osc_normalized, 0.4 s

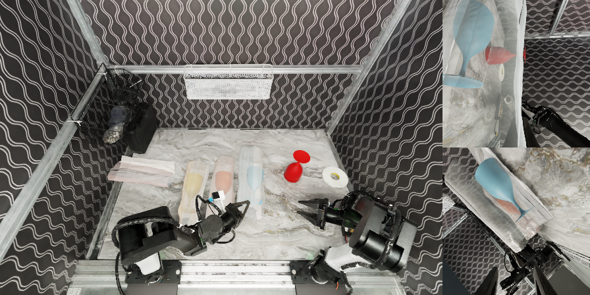R 205 -260 127, 41 86 -31, -68 5 -73, 41. L 207 -41 155, 67 -74 -6, 0 -8 100, 4. Camera -120 56 908, 63 0 -78, 0 -100 0

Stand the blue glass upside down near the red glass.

[0.029, 0.169, -0.069, -0.228, -0.350, 0.148, 0.13, -0.003, -0.005, 0.002, 0.002, 0.000, -0.010, 1.00]
